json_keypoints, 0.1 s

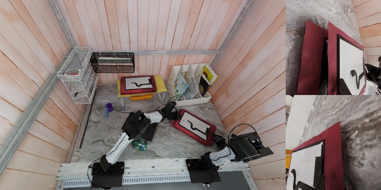R 181 -457 28, 89 7 -46, -36 -52 -78, 27. L 334 -230 50, 10 -85 -52, -36 -52 78, 18. Camera -104 103 896, 62 -4 -78, -4 -100 2
{"right": {"points": [74.9, -465.5, 82.2, 189.8, -444.8, 45.7, 173.1, -469.2, 9.4]}, "left": {"points": [322.1, -127.7, 111.8, 327.7, -239.4, 64.3, 341.2, -220.0, 35.1]}}

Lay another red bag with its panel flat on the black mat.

{"right": {"points": [77.0, -464.0, 79.7, 191.5, -440.9, 43.4, 175.4, -465.2, 7.1]}, "left": {"points": [322.7, -127.3, 110.6, 329.4, -237.9, 61.5, 341.3, -219.7, 34.4]}}
